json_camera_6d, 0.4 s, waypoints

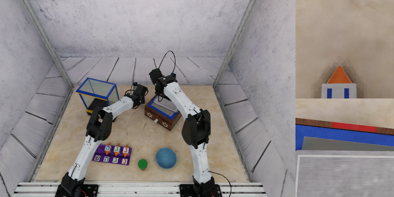R 121 -25 927, 30 13 94, 86 39 -33, 60. L -77 1 1102, -7 -8 99, 99 -12 6, 58. Camera 879, 0 -65 -76
{"right": {"position": [0.121, -0.025, 0.927], "rotation": [0.408, -0.913, -0.007, 0.861, 0.387, -0.331], "gripper": 0.060}, "left": {"position": [-0.077, 0.001, 1.102], "rotation": [-0.113, -0.990, -0.088, 0.991, -0.118, 0.062], "gripper": 0.058}}

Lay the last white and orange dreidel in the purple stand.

{"right": {"position": [0.121, -0.025, 0.927], "rotation": [0.409, -0.913, -0.006, 0.860, 0.387, -0.332], "gripper": 0.060}, "left": {"position": [-0.083, 0.004, 1.124], "rotation": [-0.096, -0.992, -0.079, 0.991, -0.102, 0.082], "gripper": 0.058}}
